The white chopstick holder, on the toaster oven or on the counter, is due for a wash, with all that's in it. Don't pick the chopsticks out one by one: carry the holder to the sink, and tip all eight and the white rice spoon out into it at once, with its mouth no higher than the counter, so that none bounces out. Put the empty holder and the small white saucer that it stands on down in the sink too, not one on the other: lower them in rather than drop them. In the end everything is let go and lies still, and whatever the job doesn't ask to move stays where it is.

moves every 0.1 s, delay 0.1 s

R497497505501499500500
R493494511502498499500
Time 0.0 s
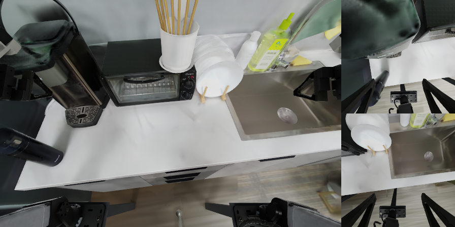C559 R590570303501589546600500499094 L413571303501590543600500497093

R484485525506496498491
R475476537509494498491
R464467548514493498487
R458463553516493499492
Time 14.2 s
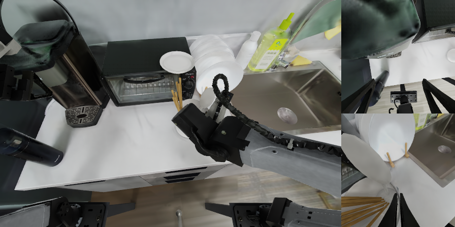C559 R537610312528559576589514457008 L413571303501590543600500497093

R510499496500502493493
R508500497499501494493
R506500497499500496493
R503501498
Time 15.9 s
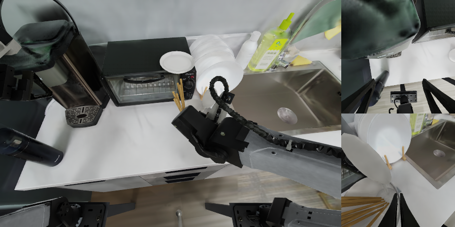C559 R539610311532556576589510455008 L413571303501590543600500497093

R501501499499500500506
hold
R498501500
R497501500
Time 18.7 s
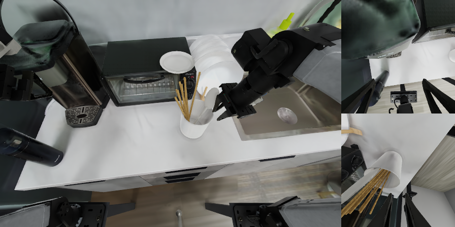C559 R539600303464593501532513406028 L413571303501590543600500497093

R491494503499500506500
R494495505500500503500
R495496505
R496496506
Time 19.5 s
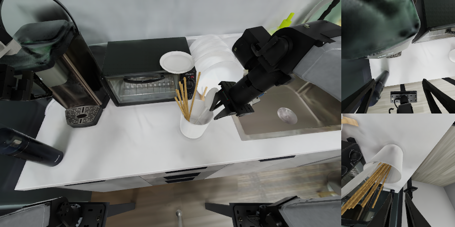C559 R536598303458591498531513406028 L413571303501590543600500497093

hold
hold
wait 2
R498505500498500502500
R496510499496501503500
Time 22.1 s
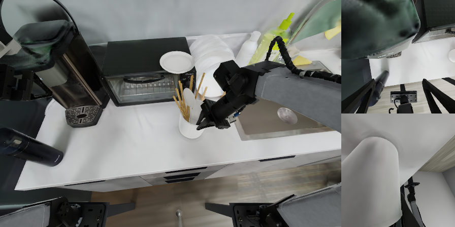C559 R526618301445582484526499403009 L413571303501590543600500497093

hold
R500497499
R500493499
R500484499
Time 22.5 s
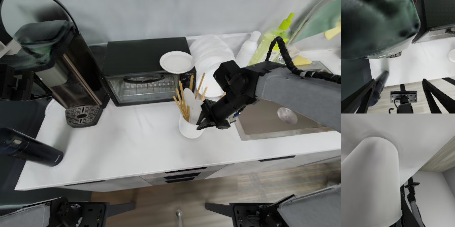C559 R526618300445582485526499403009 L413571303501590543600500497093

R500475499
R500467500
R499461504
R499464505503499501492
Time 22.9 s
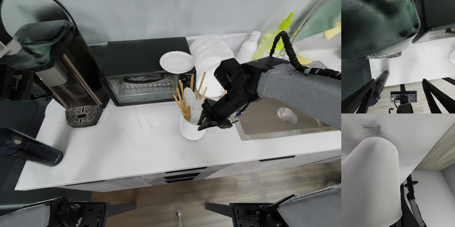C559 R527613299446582482526496403009 L413571303501590543600500497093

R499470504503499501492
R500478502503499501492
R500484503503499501492
R499486504504499502492
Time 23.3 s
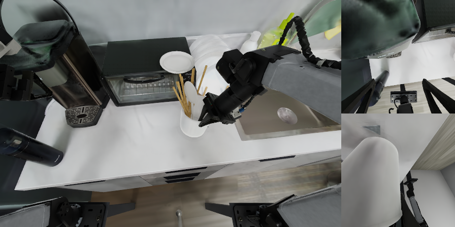C559 R527609299446582481526495404009 L413571303501590543600500497093

R498487506505499502492
R498486507505499502492
R498486507505499502492
R498488506505499502492
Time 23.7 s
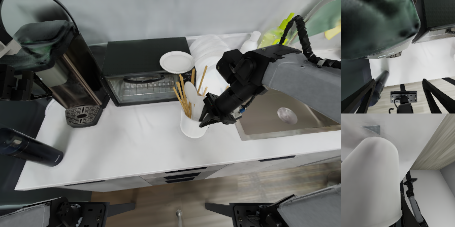C559 R527607299446582481526495404009 L413571303501590543600500497093

R499492504504499501492
R500496501
R500496501
R500496501
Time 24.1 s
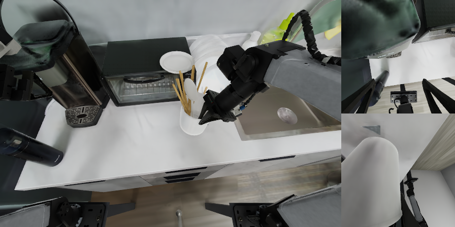C559 R526606300446582483526497404009 L413571303501590543600500497093

R500497501
R500498500
hold
hold
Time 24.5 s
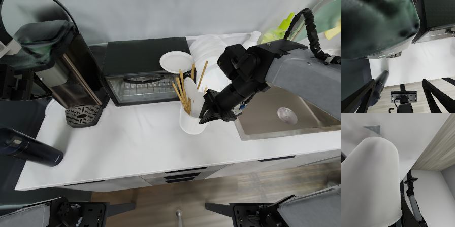C559 R526605300446582484527498404009 L413571303501590543600500497093

hold
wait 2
R508501501500500498492
R515501501500500497492
R535501502501500492492
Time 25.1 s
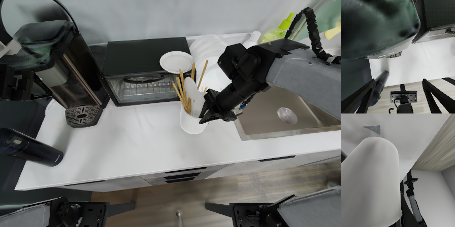C559 R527605300446583484527499404009 L413571303501590543600500497093

R551501503502499488492
R571500505504498482492
R582500503505496479492
R588503500504495477492
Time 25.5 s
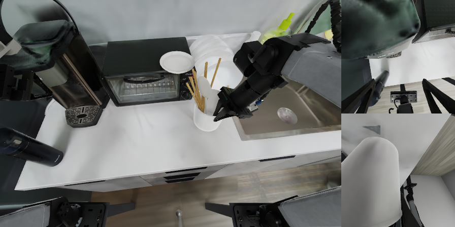C559 R542605303455589488526500403009 L413571303501590543600500497093

R591505498503494476492
R590511498501494478492
R588515500501493480492
R587520502500493483492
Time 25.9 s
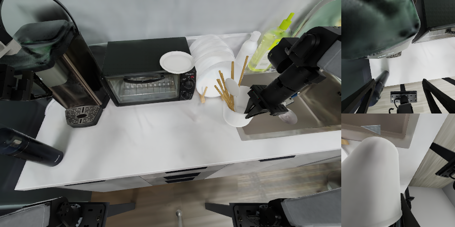C559 R570606306474596493526500404009 L413571303501590543600500497093

R586526505499492484492
R584533509498493485492
R583537514498493486492
R576540521499494485493
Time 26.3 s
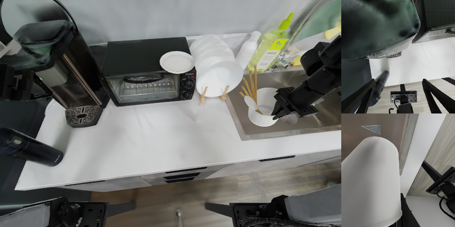C559 R596611307487599495528499404009 L413571303501590543600500497093

R571541528501495484493
R562546536502496482493
R556550542502498480493
R554553546503500479493
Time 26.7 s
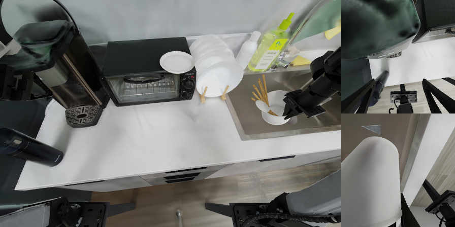C559 R615623315501600496531496405009 L413571303501590543600500497093

R555553548503502478493
R555552549504503476493
R554551549504504473493
R550550547504505468493
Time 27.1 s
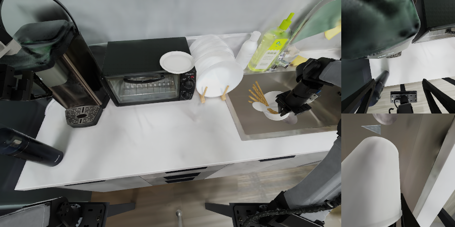C559 R630641330520598498531492405009 L413571303501590543600500497093

R547549547504506464493
R544545545505508460493
R544541543507509457493
R543529535508510455493
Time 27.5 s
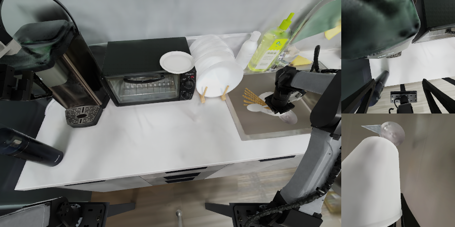C559 R637655342544590500529485406009 L413571303501590543600500497093

R542518529509511453493
R538504520510511453493
R535493514511511452493
R531485508511511453493
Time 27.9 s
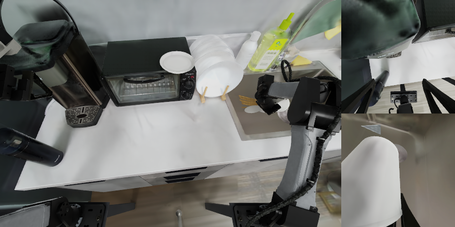C559 R645664351576565503521481404009 L413571303501590543600500497093

R527484501511511454493
R524486495509512456493
R522487491509512458493
R522486491509512464493
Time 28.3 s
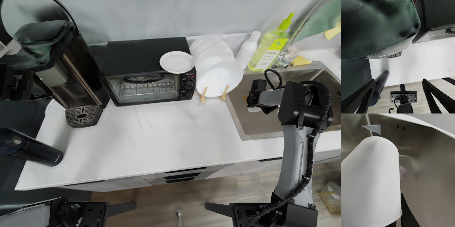C559 R651661355594534506513482403009 L413571303501590543600500497093

R522483489510513469493
R528482487511513477493
R533482487511513484493
R543482484511512490493
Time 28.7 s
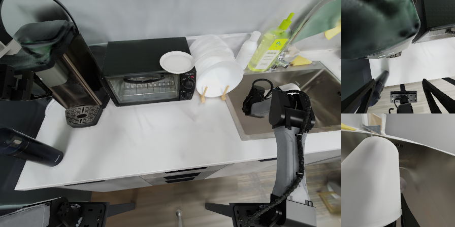C559 R656659357599512505507481402009 L413571303501590543600500497093

R548486483510511493493
R549496482508509496493
R548507484505507498493
R546514486503505499493
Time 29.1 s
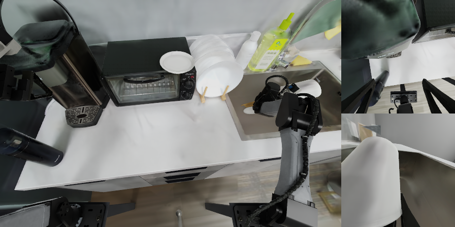C559 R670652355600507497498487401009 L413571303501590543600500497093

R545517488502503500493
R541518488501503501493
R537518489
R527519490
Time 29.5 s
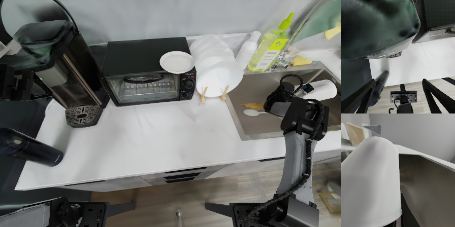C559 R685650353600507494494490401009 L413571303501590543600500497093

R518521491
R509522491
R503522493
R500520494
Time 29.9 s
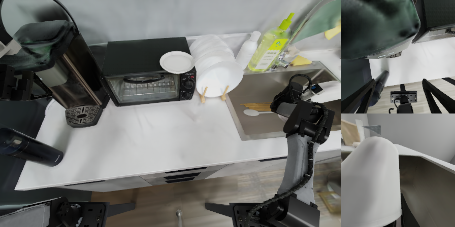C559 R692651352599508493494488401009 L413571303501590543600500497093

R500518493
R500518493
R500517493502502500493
R500515493502502499493
